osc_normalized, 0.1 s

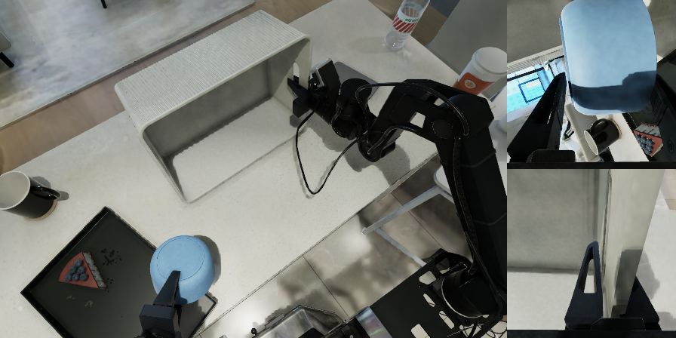R 563 -303 137, 98 12 -16, 13 -99 1, 8. L 276 133 179, 67 -51 -53, -42 33 -85, 64. Camera 193 34 724, 34 -21 -92, -52 -85 0

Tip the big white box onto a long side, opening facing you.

[-0.002, 0.001, 0.004, 0.000, 0.000, 0.000, 0.91, 0.000, 0.000, 0.000, 0.000, 0.000, 0.000, -0.13]
